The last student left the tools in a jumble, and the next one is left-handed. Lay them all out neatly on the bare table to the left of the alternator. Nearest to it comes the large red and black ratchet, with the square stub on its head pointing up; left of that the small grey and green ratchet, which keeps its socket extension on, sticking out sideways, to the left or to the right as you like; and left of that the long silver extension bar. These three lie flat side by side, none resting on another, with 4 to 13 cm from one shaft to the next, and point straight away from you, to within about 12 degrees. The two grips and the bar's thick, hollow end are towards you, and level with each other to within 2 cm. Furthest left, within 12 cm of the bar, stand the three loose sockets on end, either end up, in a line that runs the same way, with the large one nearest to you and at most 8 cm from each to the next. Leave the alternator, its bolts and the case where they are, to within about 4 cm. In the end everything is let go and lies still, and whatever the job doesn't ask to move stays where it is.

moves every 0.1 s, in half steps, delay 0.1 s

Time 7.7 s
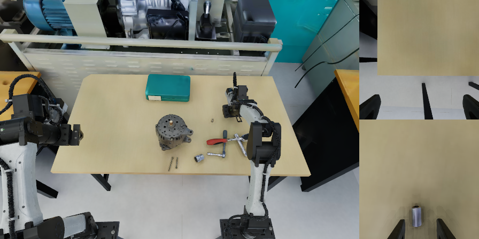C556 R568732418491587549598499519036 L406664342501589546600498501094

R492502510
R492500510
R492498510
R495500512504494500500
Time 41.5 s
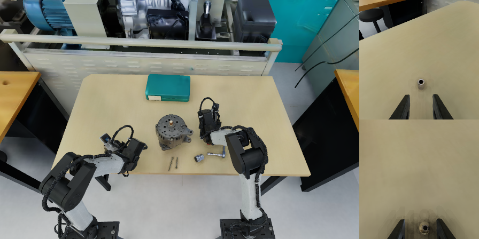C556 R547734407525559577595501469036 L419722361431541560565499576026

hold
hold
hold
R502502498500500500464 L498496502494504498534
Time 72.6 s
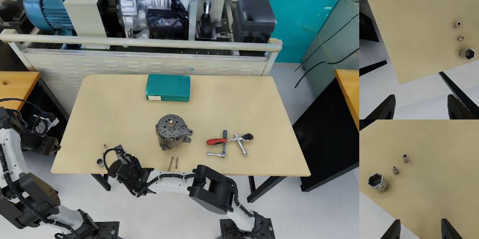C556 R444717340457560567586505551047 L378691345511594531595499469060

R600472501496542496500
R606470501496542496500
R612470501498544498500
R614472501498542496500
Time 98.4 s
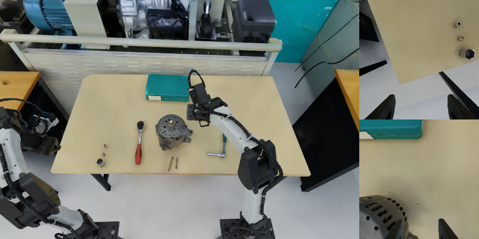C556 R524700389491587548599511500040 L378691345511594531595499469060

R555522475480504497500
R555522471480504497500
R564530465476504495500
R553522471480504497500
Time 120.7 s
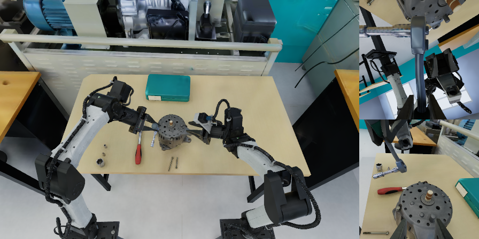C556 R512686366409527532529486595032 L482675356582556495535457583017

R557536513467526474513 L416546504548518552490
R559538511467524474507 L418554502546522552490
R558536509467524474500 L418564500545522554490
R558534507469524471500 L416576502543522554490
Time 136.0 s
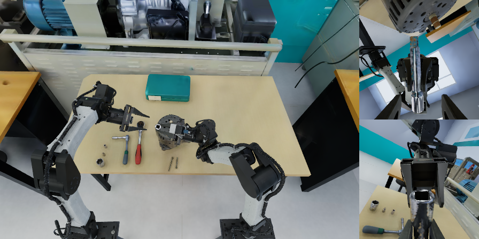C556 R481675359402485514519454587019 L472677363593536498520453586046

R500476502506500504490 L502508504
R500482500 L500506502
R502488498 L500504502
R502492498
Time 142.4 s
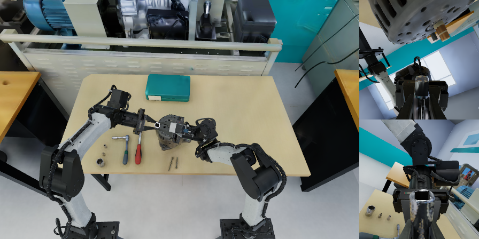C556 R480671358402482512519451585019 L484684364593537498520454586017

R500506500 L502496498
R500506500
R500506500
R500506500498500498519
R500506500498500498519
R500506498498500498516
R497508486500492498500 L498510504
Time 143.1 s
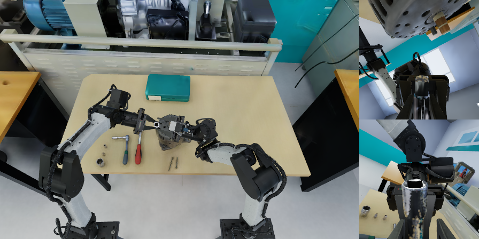C556 R480671361403481518525453585037 L484681363594533496520453586017

R497506482502488496500 L498520508500496508490
R497504482502488498500 L498522508500496508490
R517506479502488498500 L498520508500496508490
R539510480502490498500 L498520508500496508490
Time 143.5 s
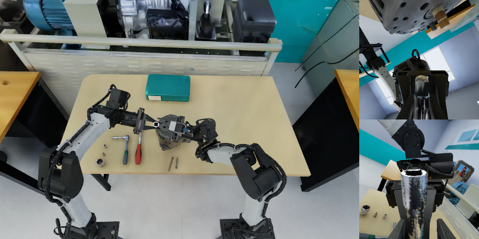C556 R480673360403483516523453585037 L484681363594533496520453586017

R567510485500496498500 L498518508500498506490
R586496488502498502500 L498516506
R563480485504498504500 L500514504
R546476496496502502500 L488516493504502510490
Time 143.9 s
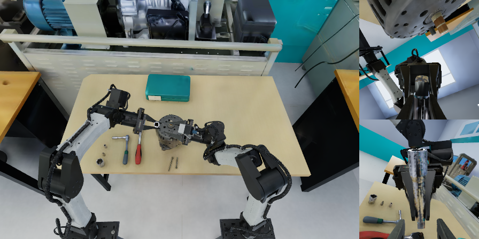C556 R491677360403487519523456587037 L484682364594535498520453586017

R534478504486508499500 L473518483511502516490
R535486514476514493500 L457526476517506523490
R539500524465520490500 L443528471523508531490
R537514530459524488500 L433532473528512537490
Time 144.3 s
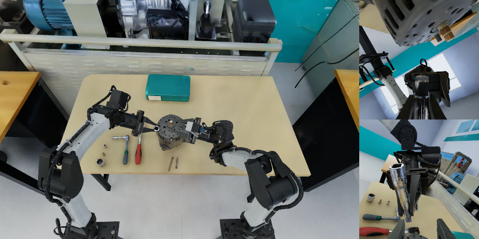C556 R498672361404489525527459587037 L481687362590544497527450582017

R538526534457526486500 L425534478532516539490
R540536532455528484500 L425536483532520541490
R543536530457530482500 L425542485532522543490
R545534524459530482523 L425548487528524545490
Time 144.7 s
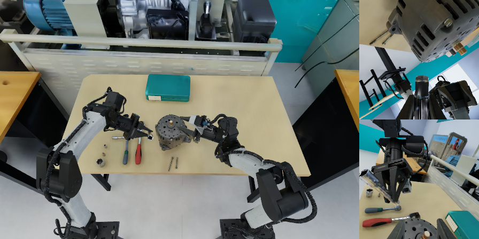C556 R503675364407502537536473590037 L472693361580561499543444570017

R545530520461530482523 L423556490526526545490
R547528518463530482512 L420558492522526547490
R547526516465530482500 L418562492520526547490
R549518516469530481500 L416564494520526549490
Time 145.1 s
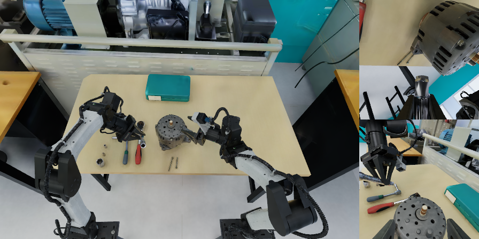C556 R510681365414519548546488588059 L462700361565576502563445555017

R547508514471530481500 L416566496518524549490
R547500512473528481500 L414568496516524549490
R549498510473528481500 L412572494516524549490
R549498510473530483500 L410570496516526549490
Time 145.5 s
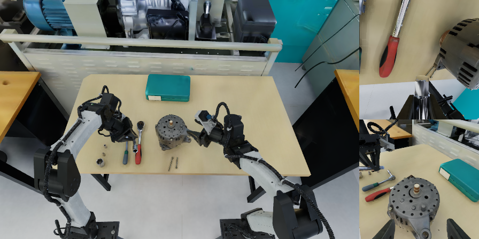C556 R517684365424535555558496582059 L453707362548588505580454539017

R549500510473530483500 L410566502518526549490
R548496508471530483500 L410556508522526549490
R549492510471532483500 L410554512522526551490
R551490510471534485500 L412546512522524549490
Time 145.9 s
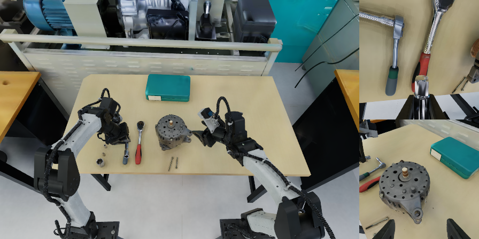C556 R523686366437551558568500574059 L443716363530595509592469524017

R550492508471534487500 L415536514522524547490
R550496504469534487500 L420530512518520543490
R550500504469536487500 L424524510518518541490
R550504504469536485500 L430522507516514537490
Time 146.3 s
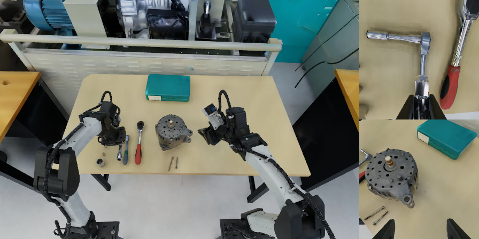C556 R530685365450564559578503563059 L435722365514598514598484510017

R552512502467536486500 L434522505514512533490
R552518502465536486500 L444528505509508528490
R554520497465536484500 L454534504509504522490
R554518495467536484500 L462538502507502516490
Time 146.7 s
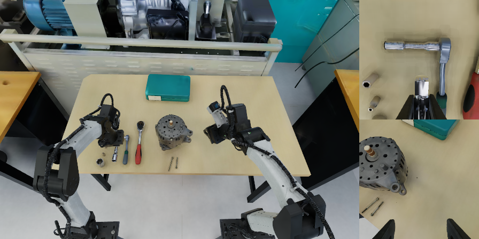C556 R537687364465576554587505550059 L431727366506598519600494503017

R554516493467536484500 L468542498503500514490
R540510496475528489500 L470532497501498512490
R538508498478526491500 L472532497500496510490
R534508498480524491500 L472536493498496510490
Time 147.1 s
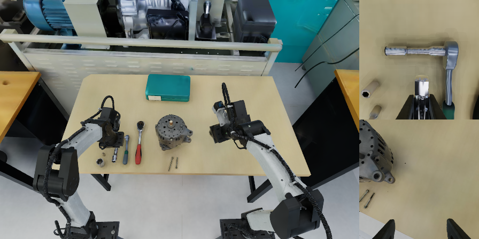C556 R542689362476584548592503539059 L430729367505598521600495502017

R534506500480524491500 L471540489494496510490
R524504503486520495500 L471536487494496510490
R522502503488518495500 L471534489494496510490
R522502505488518495500 L471536487492496510490
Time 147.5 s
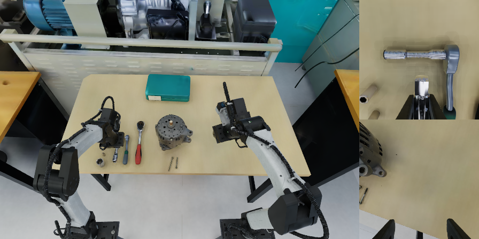C556 R547691361484589542595502531059 L430731368505597523600494502017

R524500507488518495500 L471538485492496510490
R524502507486520493500 L471540485492496510490
R524502505486518493500 L471540483492496510490
R516500507490516494500 L471536485490496510490
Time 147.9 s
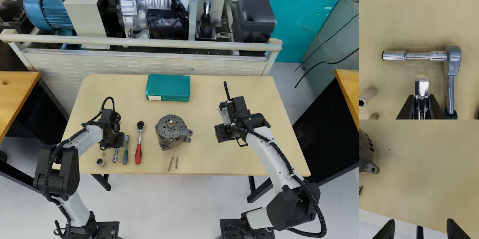C556 R549691360489592538596501527059 L430732368505597524600494501017

R512500505494512498500 L471532485490496510490
R508498508496510500500 L471530485492496510490
R506498510498508500500 L471528485492496510490
R504496510498508500500 L471526487492496510490
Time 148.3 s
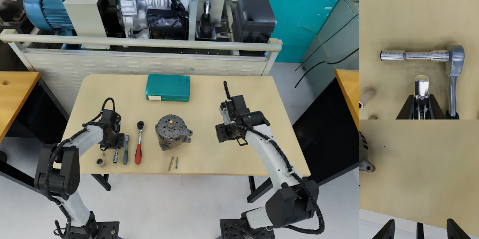C556 R550691360491593536597500524059 L430733368505597523600495502017

R504496510498508500500 L475524487492496510490
R504498510500506500500 L483518489494498506490
R504500506 L492510492
L496502496
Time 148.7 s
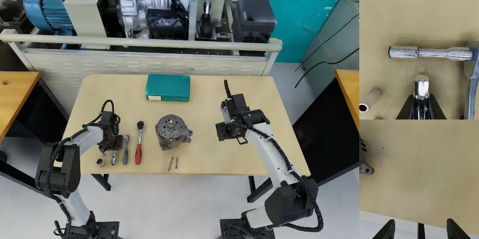C556 R551691361492593536598500521059 L427736366501598520600499503017

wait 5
L502502500
L502502502
L502502502
hold
L502502500500500500516
L502502500500500500516
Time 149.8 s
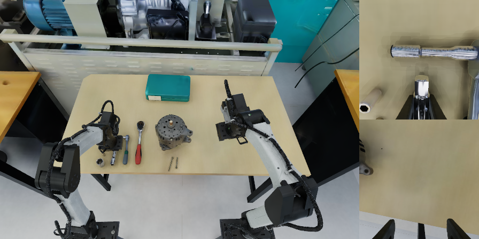C556 R551691361493593536598500521059 L426736366500598520600499503018

L502502500500500500513
hold
hold
L500502496
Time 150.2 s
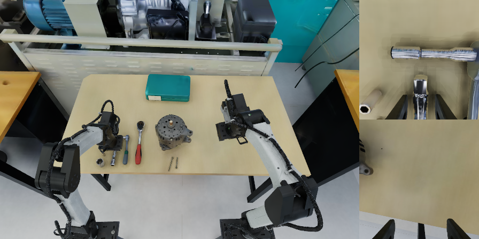C556 R551691361493593536598500521059 L426736366500598521600499503031

L500476494
L502450490
L483416483500504500500
L467382482502506500500
L433366477508514498529
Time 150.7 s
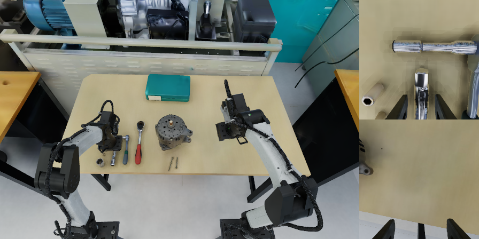C556 R551691361493593536598500521059 L424731365500598519600500503031

L410374468508520498529
L401392449506526496514
L407404442504534496500
L415402444506538494500
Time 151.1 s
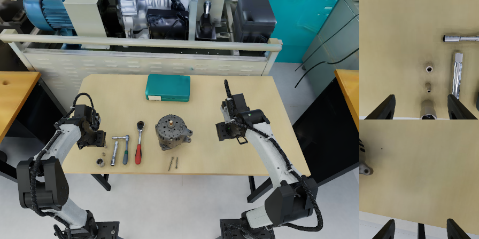C556 R551691361493593536598500521059 L405716360499597523600501499060

L421396448510540494500
L423394446512542493500
L427396441512542493500
L452412448512538493500
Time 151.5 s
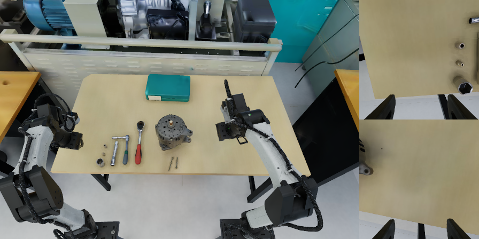C556 R551691361493593536598500521059 L386704354502596527599501487060

L480430457510534494500
L502446468508530492500
L511452475510524492500
L507452482510518494500
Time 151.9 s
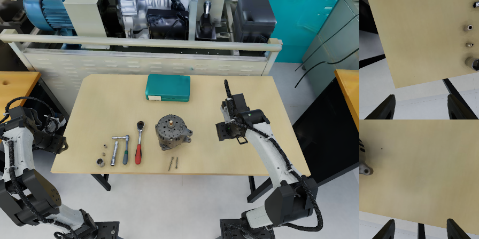C556 R551691361493593536598500521059 L380698349506596528597501476060

L505458484510514494500
L507456488510512494500
L507458488510510494500
L507460488510508494500
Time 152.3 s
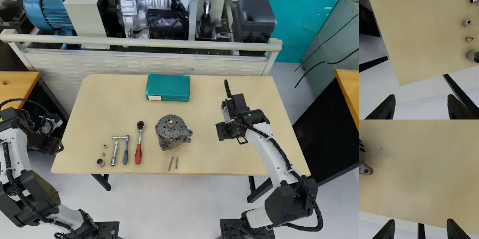C556 R551691361493593536598500521059 L377696347507596529596501472060

L508462490508508494500
L514466491508508494500
L516468495508506494500
L520474497506506492500
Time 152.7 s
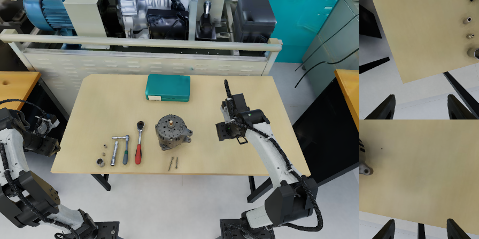C556 R551691361493593536598500521059 L376695346507595529595502470060

L518474497506504492500
L518472497508502492500
L518474497508502492500
L516478497506502494500
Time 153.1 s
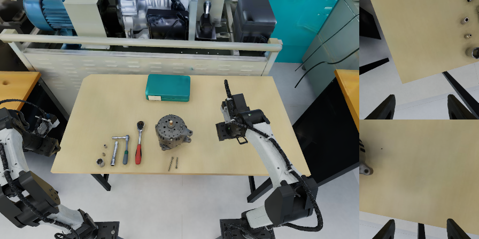C556 R551691361493593536598500521059 L377694346509595530595500470060

L512482497
L508486498
L504490498
L502492498
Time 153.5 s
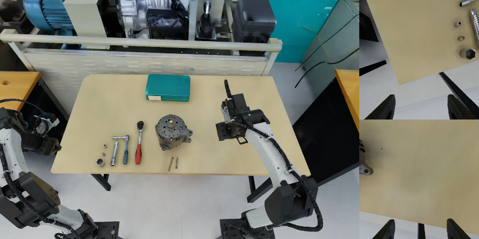C556 R551691361493593536598500521059 L378692345512594532595499469060

L500498500
hold
hold
hold
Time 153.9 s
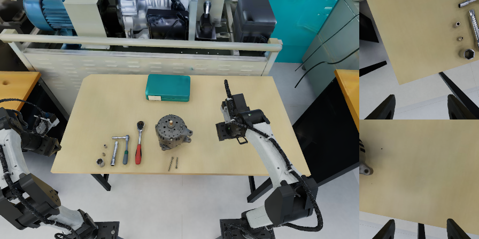C556 R551691361493593536598500521059 L379691345512594532595499469060

hold
hold
hold
hold
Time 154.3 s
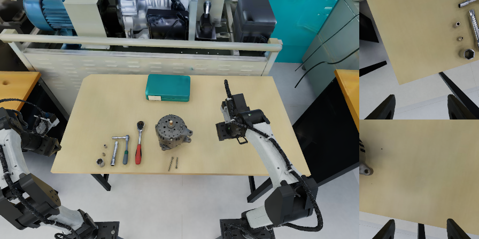C556 R551691361493593536598500521059 L379691345512594532595499469060

hold
hold
hold
hold
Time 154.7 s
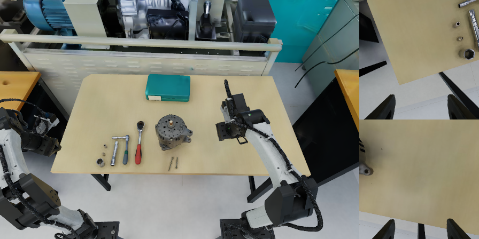C556 R551691361493593536598500521059 L379691345512594532595499469060

hold
hold
hold
hold
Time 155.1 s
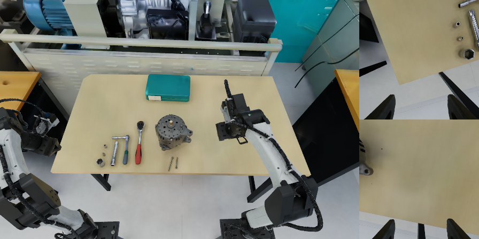C556 R551691361493593536598500521059 L379691345512594532595499469060

done
